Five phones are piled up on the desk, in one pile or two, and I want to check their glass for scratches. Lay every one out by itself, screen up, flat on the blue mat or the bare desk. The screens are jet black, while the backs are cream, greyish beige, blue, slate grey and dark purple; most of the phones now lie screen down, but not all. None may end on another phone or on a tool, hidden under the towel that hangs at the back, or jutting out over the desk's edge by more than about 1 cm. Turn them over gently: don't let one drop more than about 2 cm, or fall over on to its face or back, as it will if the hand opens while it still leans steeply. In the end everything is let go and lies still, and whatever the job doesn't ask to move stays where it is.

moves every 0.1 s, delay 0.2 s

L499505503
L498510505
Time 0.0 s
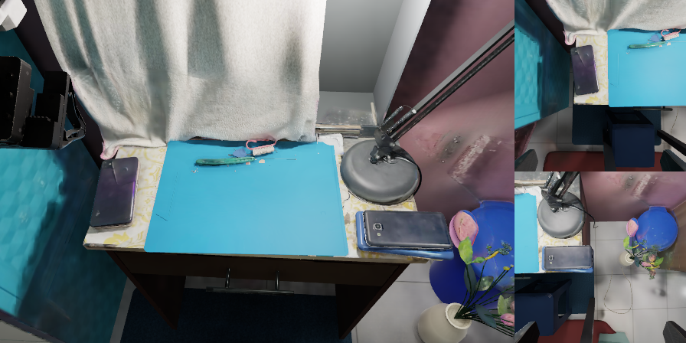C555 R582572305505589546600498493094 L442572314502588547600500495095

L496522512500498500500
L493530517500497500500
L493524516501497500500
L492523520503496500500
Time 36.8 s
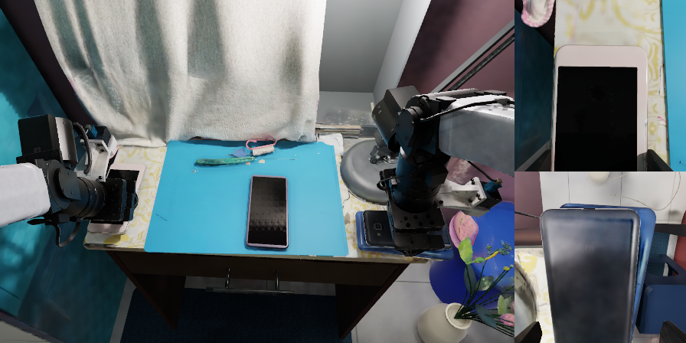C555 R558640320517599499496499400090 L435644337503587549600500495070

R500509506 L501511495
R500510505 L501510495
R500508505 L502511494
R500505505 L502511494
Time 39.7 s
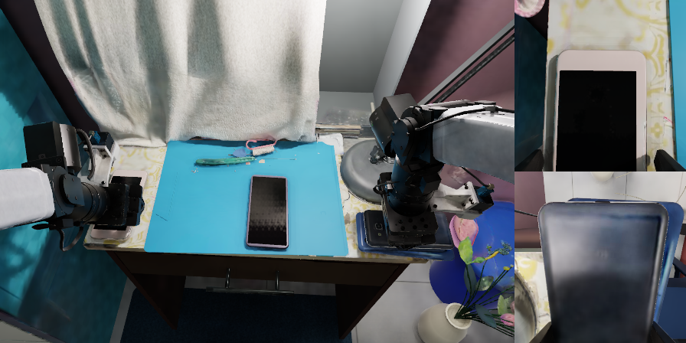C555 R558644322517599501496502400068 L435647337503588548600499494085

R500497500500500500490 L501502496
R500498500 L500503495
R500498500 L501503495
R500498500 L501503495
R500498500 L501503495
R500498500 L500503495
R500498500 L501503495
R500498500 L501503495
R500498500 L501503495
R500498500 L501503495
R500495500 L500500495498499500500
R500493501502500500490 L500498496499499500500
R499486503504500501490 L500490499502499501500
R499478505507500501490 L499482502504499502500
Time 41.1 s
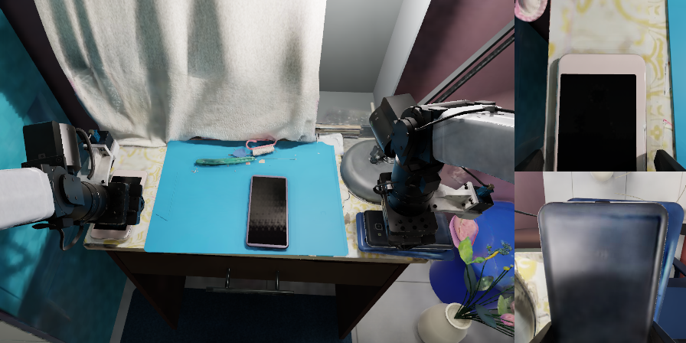C555 R558644322517599501496502400068 L435647337503587548600499494085

R498469507510500502490 L499472505508499502500
R498462510513500503490 L498465508510499502500
R494461510515499505490 L503466507511498498500
R491465509515499508490 L508469506510497494500
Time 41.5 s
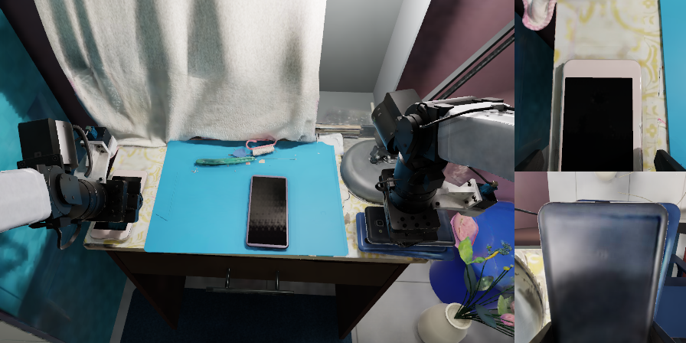C555 R558640323516599505496506400068 L435643337502585552600501494085

R484471507516497513490 L517474504510495487500
R478476507517496517490 L523477504511493482500
R472478509519494520490 L529478504511492477500
R468477512521493522490 L533477506511493474500
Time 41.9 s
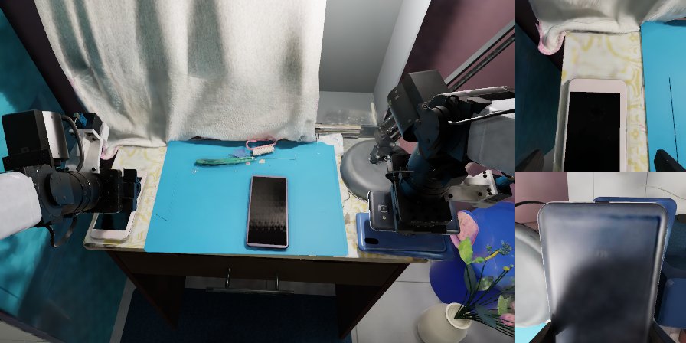C555 R556631323508598518495518402068 L437635338506579560600493498085

R466475515523492523490 L535474508510494472500
R465473517525491524490 L535473508510494471500
R464471518526489524490 L536472507509495470500
R463469519526488524490 L537472506508496470500
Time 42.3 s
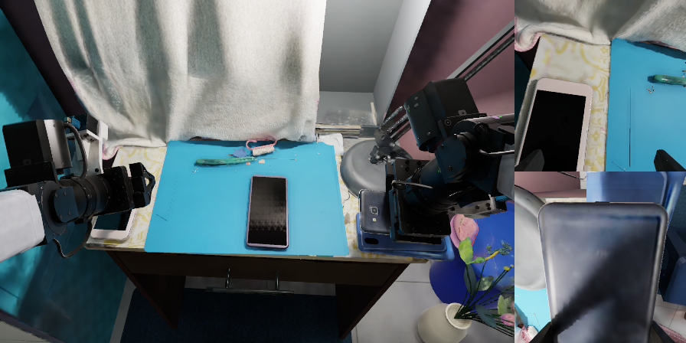C555 R549628321489595530495530405068 L446631338520572567595469504085

R463467520527487524490 L536471507506497469500
R463464521528486524490 L536470507505498469500
R462462520529485523490 L537470506504499469500
R462459520530484522490 L538470504503501469500
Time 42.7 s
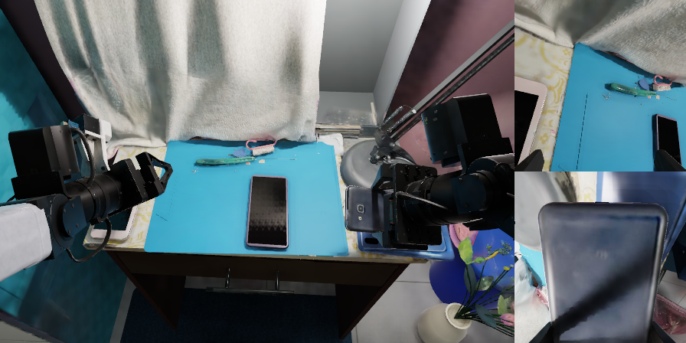C555 R542626321469585542495542410068 L456627339537561570582443507085

R462457519531483522490 L538470504501502470500
R462455519531482522490 L537469504500503470500
R462453518532480521490 L537471503498505470500
R462451517533480520490 L537474502496506470500
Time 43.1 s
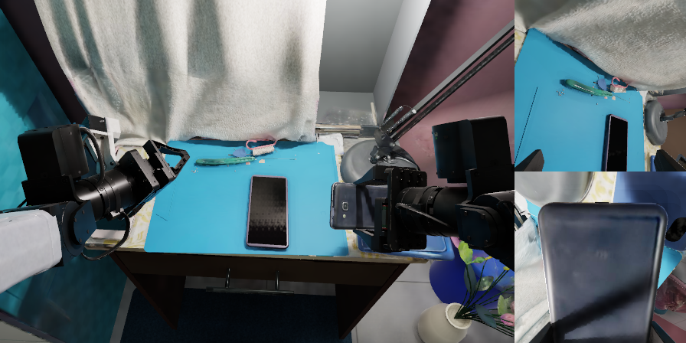C555 R534624322451571550495555416068 L466621340552548570563422507085

R462450515534479520490 L537477501494507471500
R462451512534478519490 L538477500492508472500
R463452510533477518490 L538475500491510473500
R463452508534477517490 L537474501491511473500
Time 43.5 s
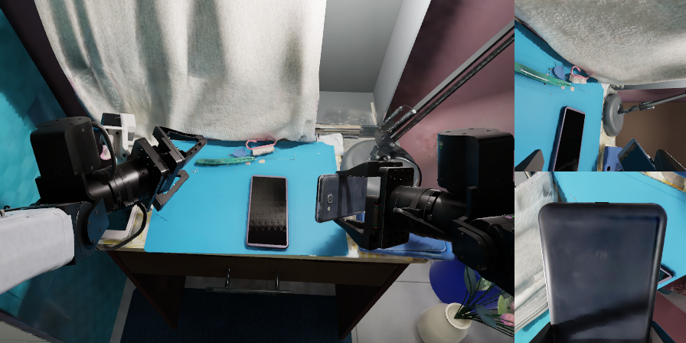C555 R527619324436555553495567426068 L475616340566537565542410509085

R463451506534476516490 L537474502491512475500
R463451502535476515490 L538473503491513476500
R464455500533476514490 L537478502492513479500
R468460497531478512490 L534484501494513482500
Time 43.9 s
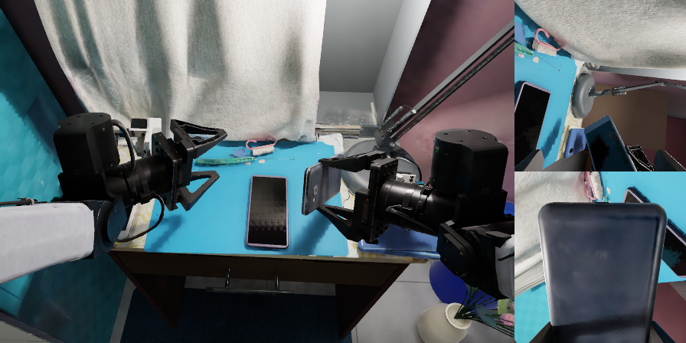C555 R519615327420534550496580440068 L487613340581525553517403519085

R474464496528481511490 L527489500495511486500
R477468495526484509490 L522491500498509490500
R480471495525485508490 L518490500500507492500
R482474494523486507490 L516491501501506494500
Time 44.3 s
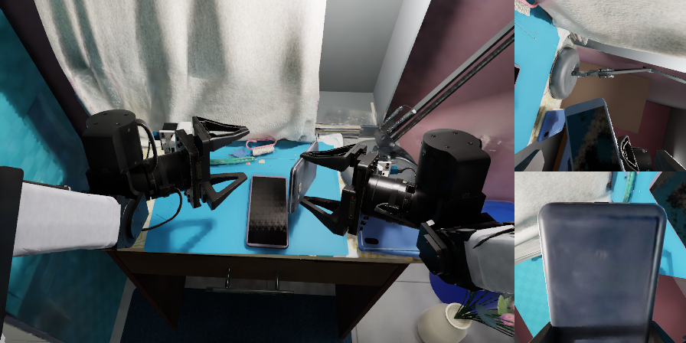C555 R513613328412521543496587451068 L495614339589517542505404528085

R484476494522487507490 L514493501501506495500
R486474493520489506490 L511493502502504496500
R486475493520490505490 L508492503503503497500
R486476493520490505490 L506491503503502498500
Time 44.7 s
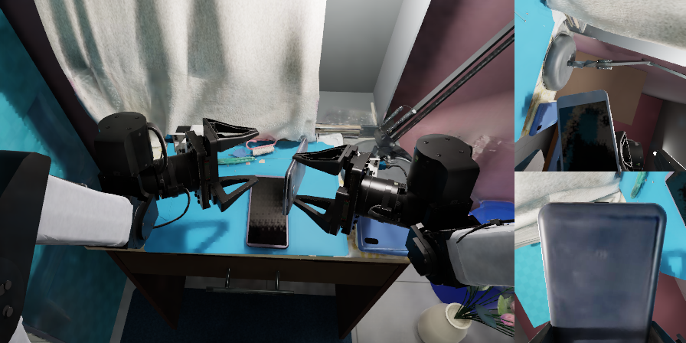C555 R511615328409515539496590457068 L499614338592514537502404530085

R485480494519489505490 L505492503503502498500
R487481494517490505490 L505492503502502499500
R489477494517491504490 L505493503
R490471495517492504490 L504493503
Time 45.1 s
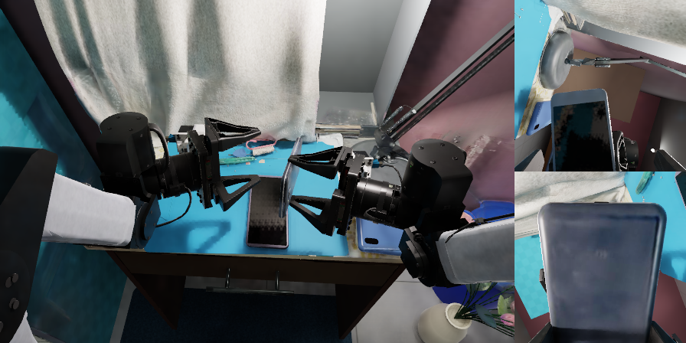C555 R509616328408512536496592460068 L499613338592512537501404529085

R491471495516493504490 L504495502
R491472495515493503490 L504495502
R491473495515493503490 L504495502
R491474495515493503490 L504495502
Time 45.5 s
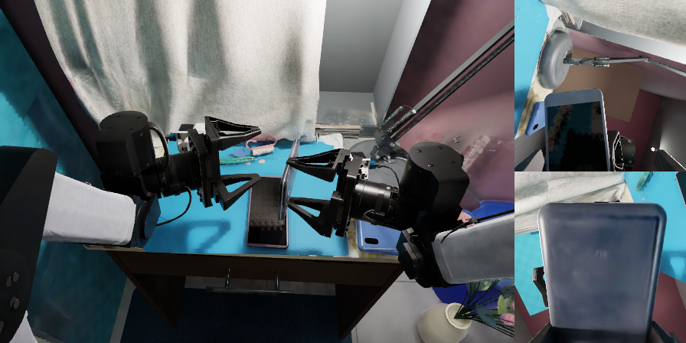C555 R509616328407511536496592462068 L499613339592512536501404529085

R491474495515493503490 L504495502
R491474495515494503490 L504495502
R491474495515494503490 L504496502
R491474496515494503490 L502498501
R492474496515494503490
R492474496515494503490
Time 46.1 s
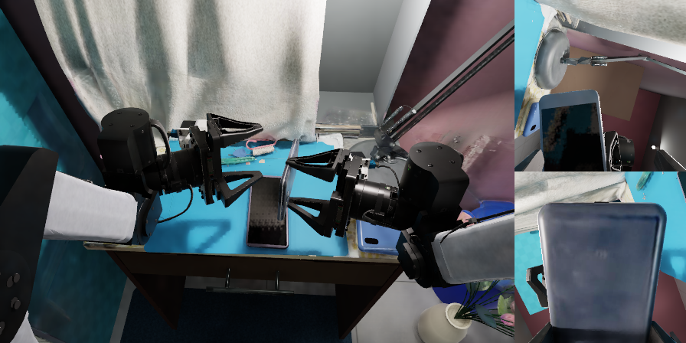C555 R509616328407511535496592462068 L500612339593511536501404527085

R492474496515494503490
R492474496515494503490
R492474496515494503490
R493476497514494503490
R495479498512496503490
R498485499509498502490
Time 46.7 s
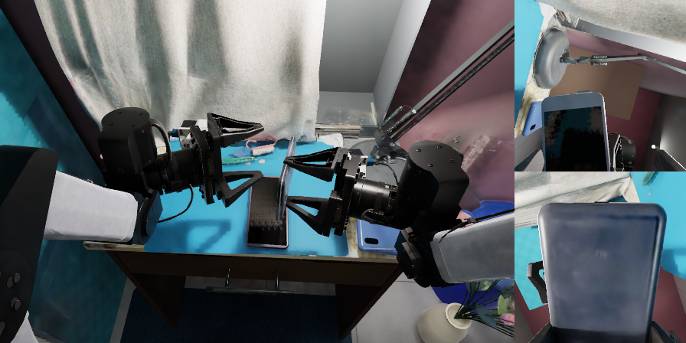C555 R507613327406508533496594466068 L500612339593511535501404527085

R499489499507499501490
R499491499505499501490
R499491499505500501490
R499492500505500501490
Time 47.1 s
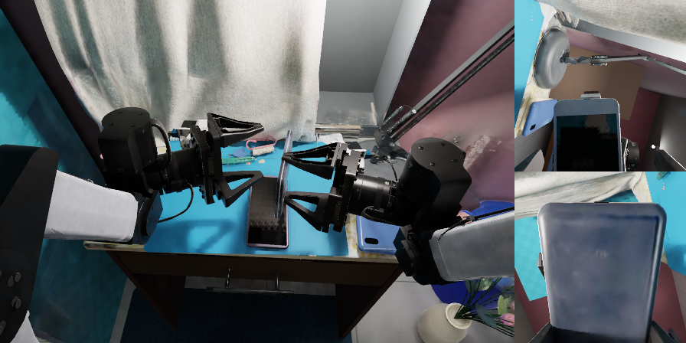C555 R507611327405506531496595469068 L500612339593511535501404527085

R499492500505500501490
R500491500505500501490
R500492500505500501490
R500492500505500501490
R500492500505500501490
R500492500505500501490
R500492500505500501490
R500493500504500501490
R500495500
R500497500
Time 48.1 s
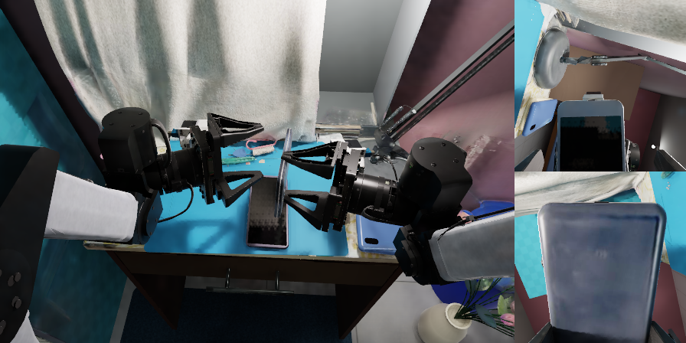C555 R507610327405504531495596472068 L500612339593511535501404527085

hold
hold
hold
L505500498501501500510
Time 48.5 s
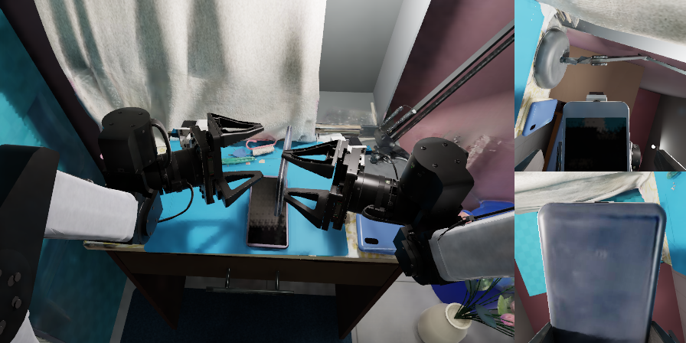C555 R507610327405503531495596474068 L500612339593511535501404527085

L510500495501502500510
L515499492501504500505
L516499491501504500500
L514499492501504500500
L509499495
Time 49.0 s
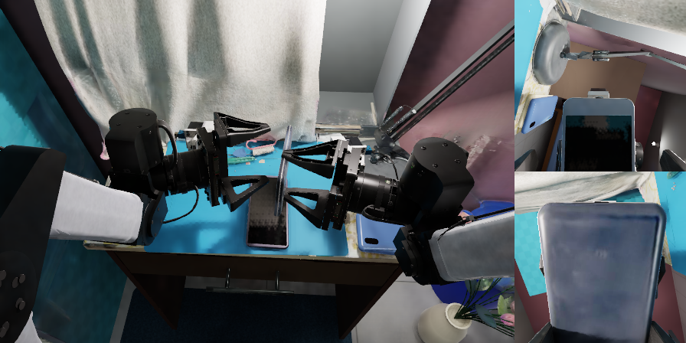C555 R507609327405503531495596474068 L503612337594511532502404528094

L508499496
L507499496501502500500
L508499495
L507499496
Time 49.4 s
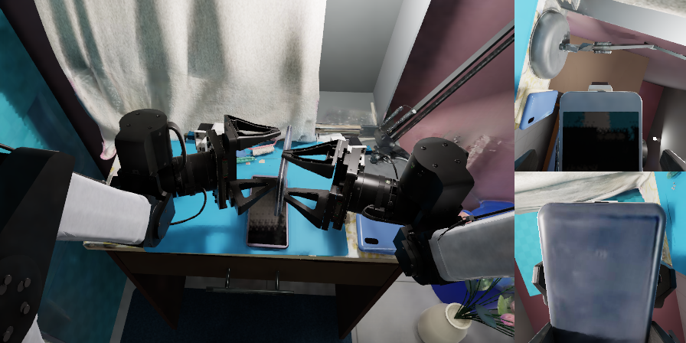C555 R507609327405503531495596473068 L507612335595511529503404528094

L507499496501502500500
L506499496
L504499498
L503499498
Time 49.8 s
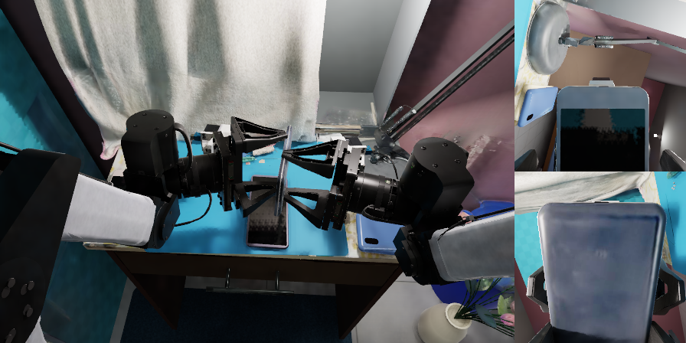C555 R507609327405503531495596473068 L509612334596511527504404528094

L502499499
hold
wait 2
L501499500501500500464
L500499500501499500464
